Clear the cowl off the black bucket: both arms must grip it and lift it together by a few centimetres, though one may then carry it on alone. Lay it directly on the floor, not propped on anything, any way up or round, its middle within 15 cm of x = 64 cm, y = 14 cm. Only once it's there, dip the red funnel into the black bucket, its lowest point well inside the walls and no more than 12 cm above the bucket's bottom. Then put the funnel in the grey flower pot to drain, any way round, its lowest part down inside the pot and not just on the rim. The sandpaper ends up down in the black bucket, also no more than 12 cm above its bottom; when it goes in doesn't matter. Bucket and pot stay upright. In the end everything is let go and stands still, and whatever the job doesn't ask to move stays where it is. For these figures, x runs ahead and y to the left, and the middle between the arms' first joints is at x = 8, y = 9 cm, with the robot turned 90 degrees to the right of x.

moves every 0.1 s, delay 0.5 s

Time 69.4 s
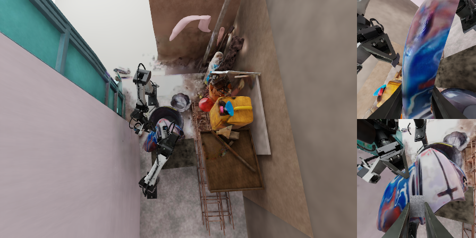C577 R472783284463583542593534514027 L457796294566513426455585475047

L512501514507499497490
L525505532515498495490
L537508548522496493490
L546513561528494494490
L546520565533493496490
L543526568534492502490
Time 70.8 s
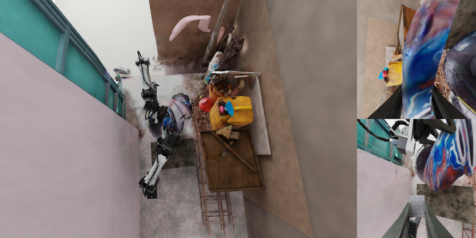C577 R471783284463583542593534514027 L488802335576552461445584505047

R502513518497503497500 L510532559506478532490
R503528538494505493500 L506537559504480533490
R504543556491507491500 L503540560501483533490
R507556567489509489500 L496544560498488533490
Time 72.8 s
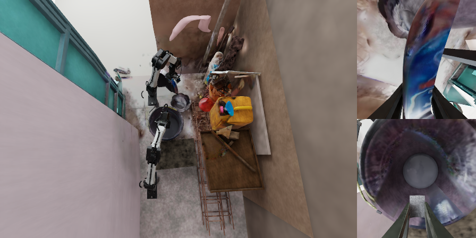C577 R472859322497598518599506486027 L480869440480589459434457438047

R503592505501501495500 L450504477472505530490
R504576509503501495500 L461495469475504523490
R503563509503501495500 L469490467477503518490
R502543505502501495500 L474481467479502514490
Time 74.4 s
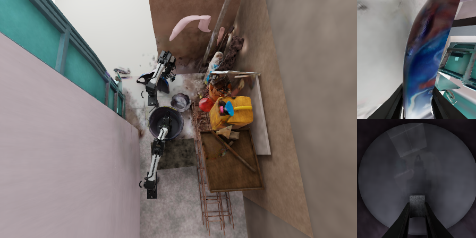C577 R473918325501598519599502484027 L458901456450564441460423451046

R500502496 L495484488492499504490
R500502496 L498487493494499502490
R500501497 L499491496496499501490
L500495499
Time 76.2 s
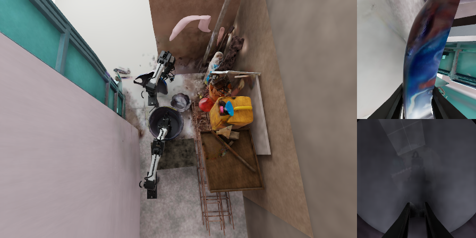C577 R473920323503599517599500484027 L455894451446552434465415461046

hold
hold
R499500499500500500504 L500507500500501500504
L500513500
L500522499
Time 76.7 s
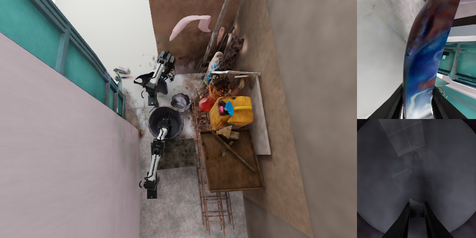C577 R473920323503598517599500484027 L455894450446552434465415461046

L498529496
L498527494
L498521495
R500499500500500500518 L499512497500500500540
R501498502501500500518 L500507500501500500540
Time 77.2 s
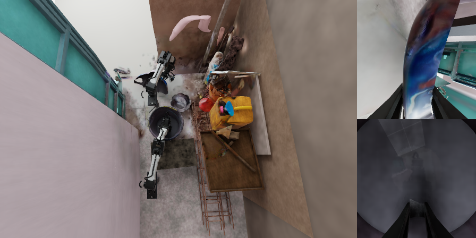C577 R473920323503598517599500484027 L456897452447554435464416460047

R501497504501500500512 L501506500501500500532
R501497503 L501507500501500500509
R500497503 L500507500501501499505
R500497503 L500509499
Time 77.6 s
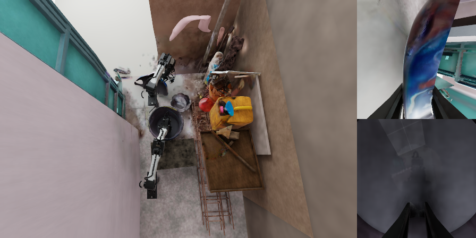C577 R473921322503599516599500484032 L455903450446552434465414462062

R500497503 L500509499
R501497503 L500508499
R501487503 L504507505503501498500
R501476503 L508505511505500497500
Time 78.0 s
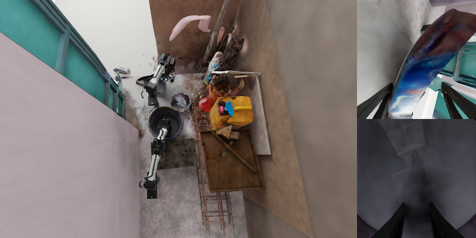C577 R473921322503599516599500484044 L456902451446551433466414462093

R500452502 L516502523508500494500
R502428506 L524500533511500492500
R503410511504500499500 L538490523512497491500
R503403512504500499500 L550479507511493491500
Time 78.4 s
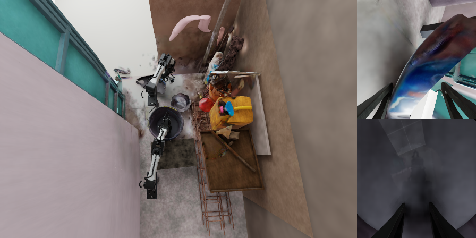C577 R473921322503599516599500484044 L455903450446551433466414462093

R501408504 L563467485512488491500
R499417492 L575458480517483490500
R497424482495500501500 L581455478521480488500
R496425476495500501500 L584459477523478486500
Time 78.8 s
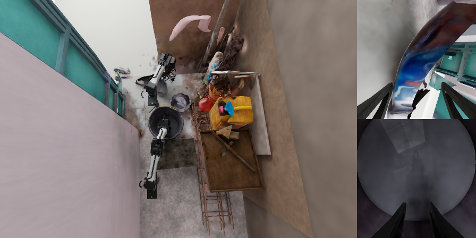C577 R473901323503598518599500484044 L460903455449558437463419456093

R495425467496500501500 L583463473523477484494
R494423462499500500500 L582465470522477483494
R493427453502501499500 L583464469522477481488
R493432448505501499500 L585462469522477480491
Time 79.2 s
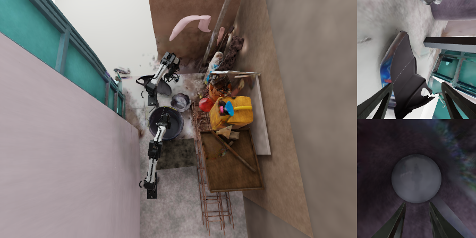C577 R473872325504597523599500484044 L476890444456564437466423446093

R492441442508501498500 L585460467521477478488
R494446444511502498500 L585458466520478476492
R495449444514502497500 L584457463518478475488
R496449447516502497500 L584454461517478473492
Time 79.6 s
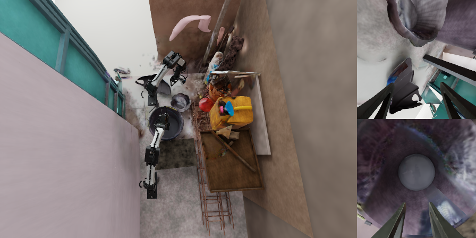C577 R472851317504597524599500484044 L492879431467575443469434431085

R496449447517502497500 L584452460515478471489
R497450447516503497500 L583449458514478470492
R497455450515502497500 L584447457512477468493
R496460451512502497500 L584445457512477467500
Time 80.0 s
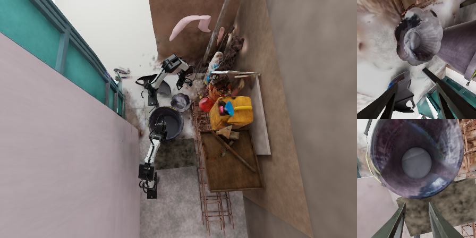C577 R468833294505595530599500483044 L510868417483588456473452416069

R497475459507502498500 L584444457512477465500
R497486467 L585441458512476463500
R500499480 L585440461511476462500
R501505488497501501500 L587437463511477461500
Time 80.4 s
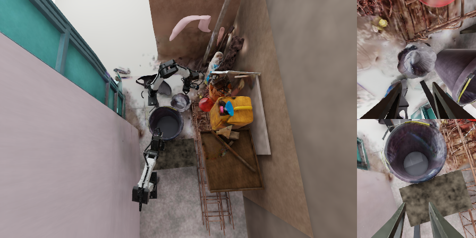C577 R466815276510587548598499481044 L527857400503595468479470407057

R502507493497501501500 L583437473508480462500
R502505495 L575442480506483464500
R501503496 L557455492503487472500
R501503496 L545465497501491477500
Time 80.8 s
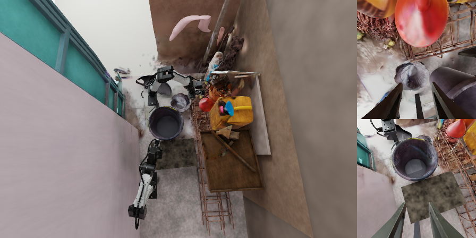C577 R464806266512582556598499481044 L540850383521596484489486402056

R501503497 L539469499499494480500
R501502498 L537471497498496481500
L537471495497497481500
L537471495497497481500
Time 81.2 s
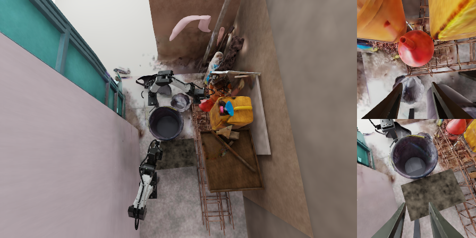C577 R464807265512583554598499480044 L553841375540592498500498400056

L535472494497498482500
L530476494497499484500
L523481495498500487500
L517485495498500490500
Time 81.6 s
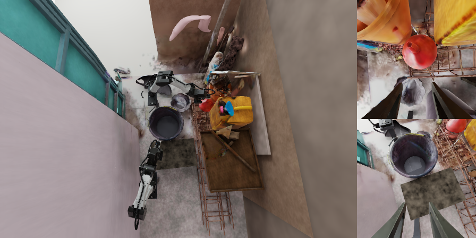C577 R465808265512584553598499479044 L553840376541591500503499400056

L513488496499501492500
L509490497499501494500
L505493498499501496500
L502495499
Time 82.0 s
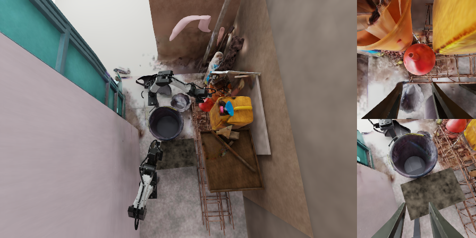C577 R465808264512584553598499479044 L559837376549587500505498400056

L500497500
L498498500
L498498500
L498498500
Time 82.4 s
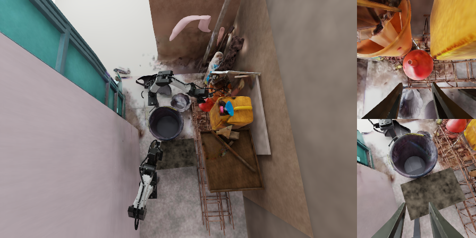C577 R465808264512584553598499479044 L562835375554584499504496400056

L498498500
L498499500
L498499500
L498499500
L498501500
L497502500
L497503500
L497503501
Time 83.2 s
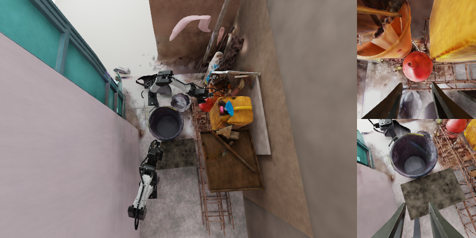C577 R465808264512584553598499479044 L563834375555583499504496400056

L502509504501504501500
L506515507501507501500
L513528510500514501495
L521541514500519501495
L524551512500518502500
L524554505500516503500
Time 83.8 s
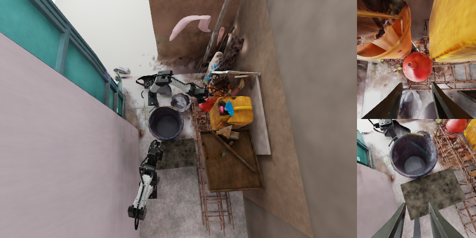C577 R465808264512584553598499479044 L563833375556583499503496400056

L525539496500512500500
L527525493499508497500
L524517493499505496500
L519516495499503498500
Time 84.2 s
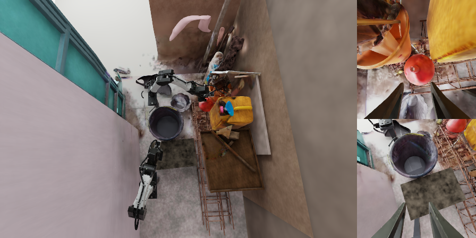C577 R465808264512584553598499479044 L566843381553584492490497401051

L513516496499502499494
L509515497499501500494
L507514497499501500488
L507515497499501501488
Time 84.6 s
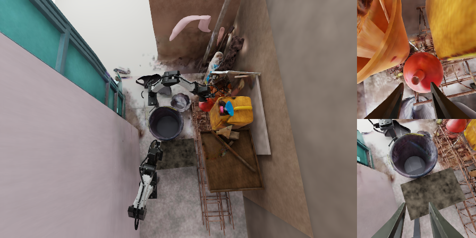C577 R465808264512584553598499479044 L571848380553584488483497402051

L507515497499501501488
L506515497499501501488
L504514498499501501488
L502508498499501501488
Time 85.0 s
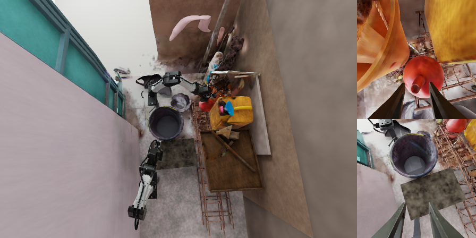C577 R465808264512584553598499479044 L573849380554583488482497402042

L502504499499500500488
L499506500500500501488
L498506501500500501494
L498506501500500501494
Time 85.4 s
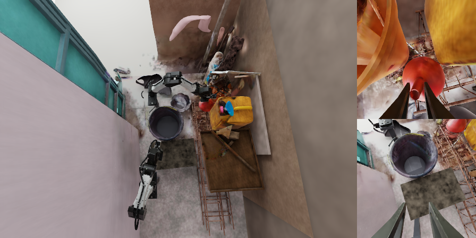C577 R465808264512584553598499479044 L574851380553584487482497402024

L495501500500500501494
L492496500500500501504
L486485499
L479474498
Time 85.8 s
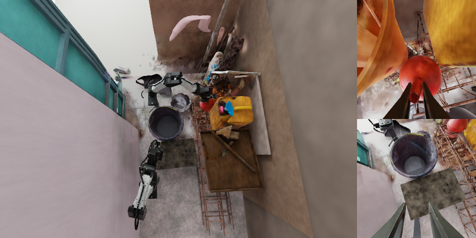C577 R465808264512584553598499479044 L575851379554583486481496402022

L476470498
L476467498
L485468498
L489474498
L489480499
L488483499
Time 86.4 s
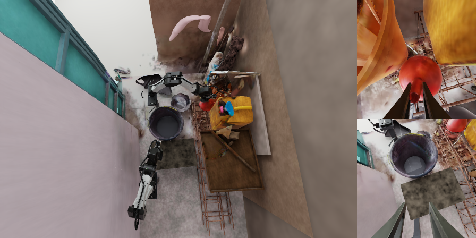C577 R465808264512584553598499479044 L572850379552584486481496402022

L489482499
L490482499
L493482499
L497484499
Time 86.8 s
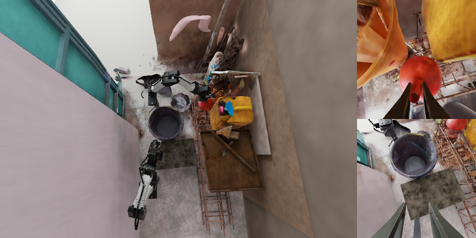C577 R465808264512584553598499479044 L571847379553584486481496402022

L499490500
L499498501
L499503501
L499503501
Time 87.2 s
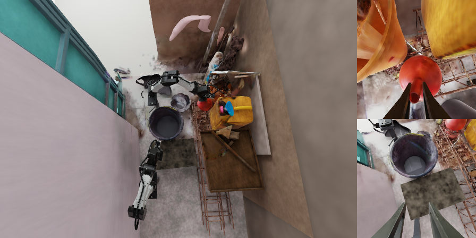C577 R465808264512584553598499479044 L568844379552584486480495402022

L500502501
L500502501
L501502501
hold
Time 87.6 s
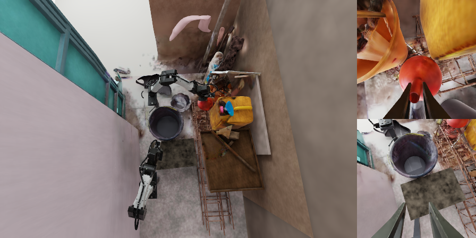C577 R465808264512584553598499479044 L568841379553583486480496402022

hold
L491496495501500501500
L482491489501502501500
L461480478501504502500
L448467470501506501500
L439459466501507501500
L437459465501508501500
L433468466502507504500
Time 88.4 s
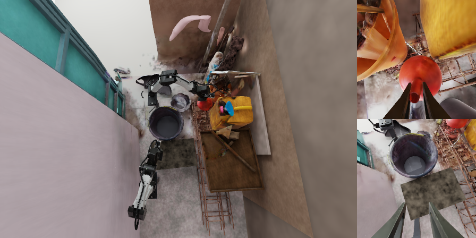C577 R465808264512584553598499479044 L565843377551585486480496402022

L428478468503507506500
L425487468504506507500
L423492469504506507500
L423496470504505507500
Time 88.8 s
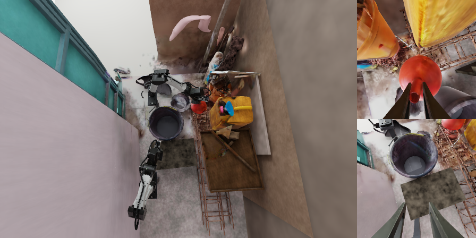C577 R465808264512584553598499479044 L545829363550584480469496405022

L425499471504504507500
L426502472504504507500
L427503473505503506500
L428510474505502506500
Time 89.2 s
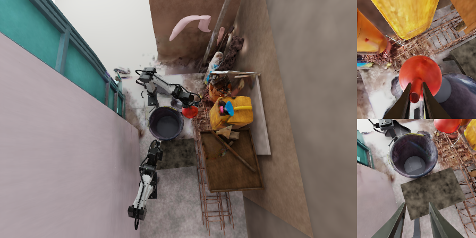C577 R465808264512584553598499479044 L524822351545586476459496409022

L431515475505501505500
L445538483505499504500
L459557489505497502500
L481577496504494501500
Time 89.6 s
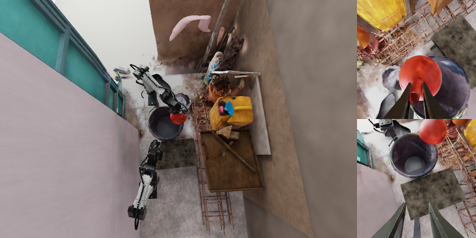C577 R465808264512584553598499479044 L499821336537589472448495415022

L497583496501494499500
L507581491497495497500
L511578485493496495500
L512574481491498494500
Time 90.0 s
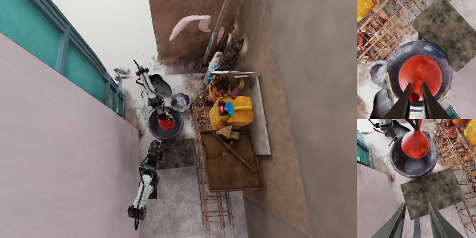C577 R465808264512584553598499479044 L476829327529592472440495420021

L512571480490498494500
L512563478490499494500
L512557479490499494500
L511542480491499494500
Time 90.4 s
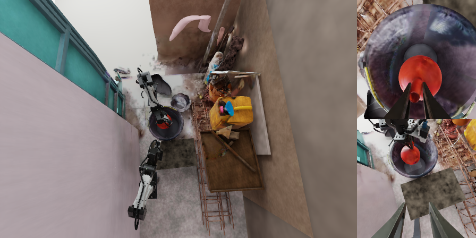C577 R465808264512584553598499479044 L472859332526595482444500417021

L511529479491499495500
L511513479492499495500
L510506484494499495500
L507494492497499496500
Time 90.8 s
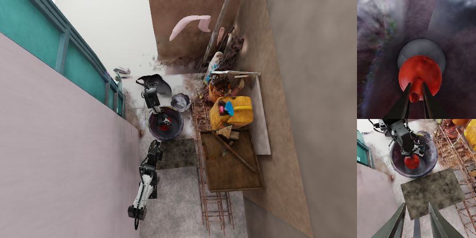C577 R465808264512584553598499479044 L472884332527595482444500417021

L505486497
L504465500
L504445501
L503432505503499499500
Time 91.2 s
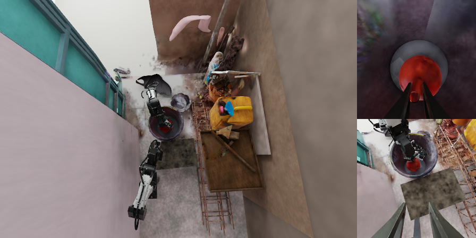C577 R465808264512584553598499479044 L474890327529592475444495417021

L500432511506499500500
L497434521510499501500
L496435523512499502500
L498430519512500502500
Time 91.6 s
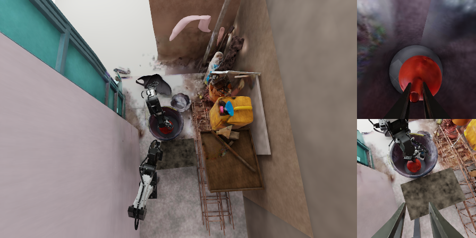C577 R465808264512584553598499479044 L475876323531590469444491418021

L499427516511500501500
L502427522511499502500
L505429529512498502500
L519447548513495503500
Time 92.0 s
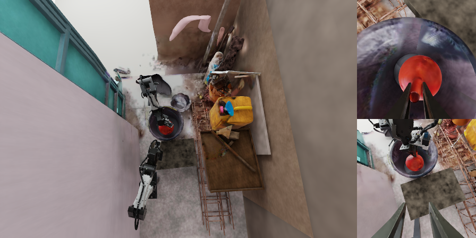C577 R465808264512584553598499479044 L475851322532588466444489418021

L532464563512493505500
L540490575512493506500
L539505573510496507500
L536514567507499507500
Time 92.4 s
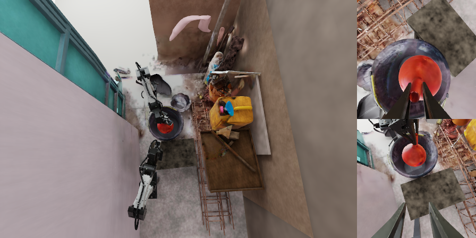C577 R465808264512584553598499479044 L476828322533588466445489417021

L533522565506501508500
L531525563505502507500
L532525559503503505500
L533531556502504505500
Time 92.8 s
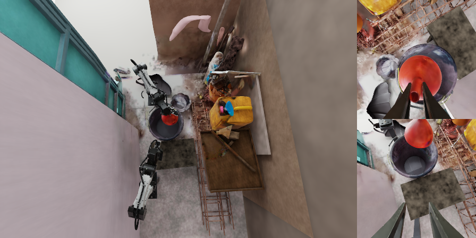C577 R465808264512584553598499479044 L493819346535591480463494407021

L533535555501504504500
L532544550500505503500
L531551545499506501500
L525564529498507499500
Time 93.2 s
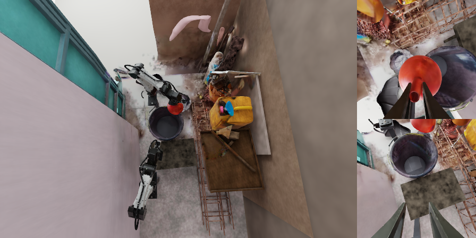C577 R465808264512584553598499479044 L503825368531594488473497404021

L521572518498507498500
L516572505498507496500
L517567500498507494500
L517550499498505492500
